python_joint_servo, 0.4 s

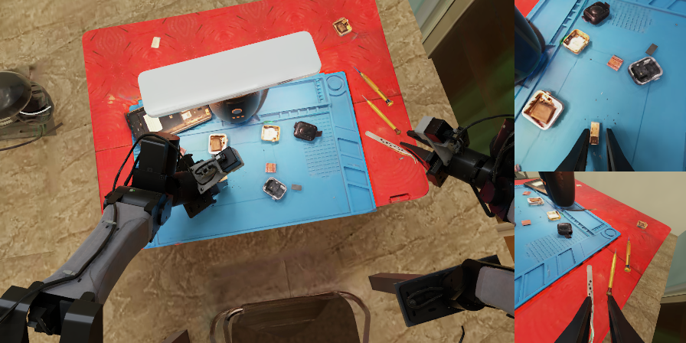R joints -27 78 20 7 -48 -54, 291 -312 46, 71 48 -52, 62 -77 14, 22. L joints -26 106 56 -12 29 43, 320 64 14, 14 -61 -78, -97 -22 0, 22. Camera 140 37 817, 22 -6 -97, -27 -96 0
right.servo_j([-0.476, 1.369, 0.346, 0.122, -0.839, -0.940])
right.gripper.move(0.022)
left.servo_j([-0.461, 1.850, 0.971, -0.201, 0.512, 0.751])
left.gripper.move(0.022)

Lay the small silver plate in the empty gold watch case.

left.servo_j([-0.462, 1.835, 0.977, -0.200, 0.509, 0.750])
left.gripper.move(0.004)
